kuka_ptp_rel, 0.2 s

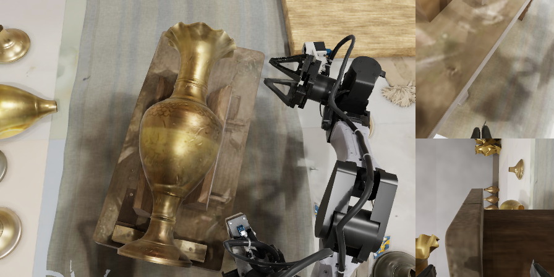R joints -16 129 94 29 -82 84, 542 -170 228, 39 92 -1, 1 -1 -100, 71. L joints -81 100 92 -87 -45 -105, 166 -86 219, 70 17 -70, 34 -93 12, 0. Camera 4 -3 970, 45 -3 -89, -1 -100 3

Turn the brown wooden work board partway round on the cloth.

R: PTP_REL {A1 0.00, A2 -0.09, A3 -0.14, A4 0.09, A5 -0.02, A6 0.01}
R: GRIP(69.8)
L: PTP_REL {A1 0.04, A2 0.15, A3 0.11, A4 -0.23, A5 -0.01, A6 -0.08}
